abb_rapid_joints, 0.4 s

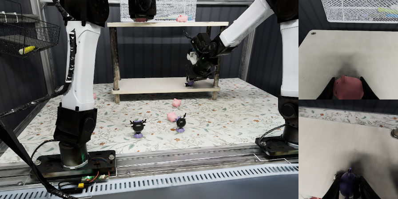R joints 25 103 59 0 13 11, 441 -140 100, 73 9 -68, 13 -99 0, 35. L joints -35 105 117 -48 -29 -19, 456 92 361, 86 1 -52, 0 -100 -2, 44. Camera -445 175 364, 92 -12 -37, -13 -99 0
T_ROB_R: MoveAbsJ [25.1,102.7,59.2,-0.4,13.3,11.2], vmax, fine, tool0;
T_ROB_R: g_MoveTo 35.2;
T_ROB_L: MoveAbsJ [-35.0,105.2,116.8,-47.6,-29.2,-18.8], vmax, fine, tool0;
T_ROB_L: g_MoveTo 44.1;

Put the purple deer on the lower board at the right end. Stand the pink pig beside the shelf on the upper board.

T_ROB_R: MoveAbsJ [25.2,102.4,59.2,0.3,13.1,11.0], vmax, fine, tool0;
T_ROB_R: g_MoveTo 29.6;
T_ROB_L: MoveAbsJ [-35.1,104.8,116.9,-47.0,-29.0,-18.8], vmax, fine, tool0;
T_ROB_L: g_MoveTo 39.0;
